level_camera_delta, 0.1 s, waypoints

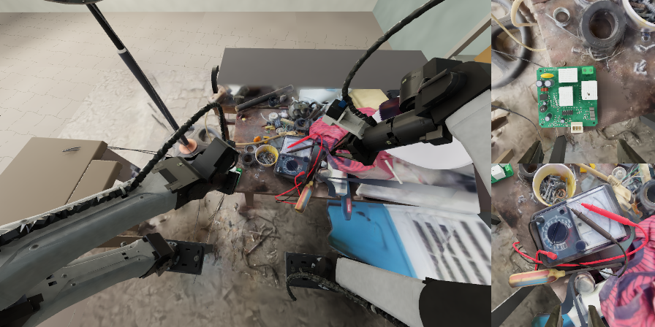R 231 371 216, -33 91 26, 64 2 77, 22. L -81 491 187, 15 91 39, 94 0 -35, 60. Camera 574, -3 90 44, 100 3 0

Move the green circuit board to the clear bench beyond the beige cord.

R501499501500500500499 L510531519499499501501
